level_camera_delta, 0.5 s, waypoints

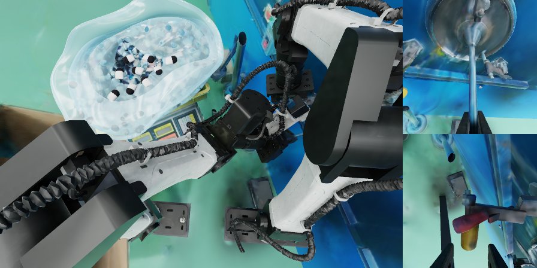R 219 499 253, 27 94 -20, 95 -29 -8, 35. L 196 455 141, 90 42 9, 22 -27 -94, 8. Camera 1071, -3 95 32, 100 4 0

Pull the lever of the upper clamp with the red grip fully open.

R496488499501502501501 L500500500500500500492
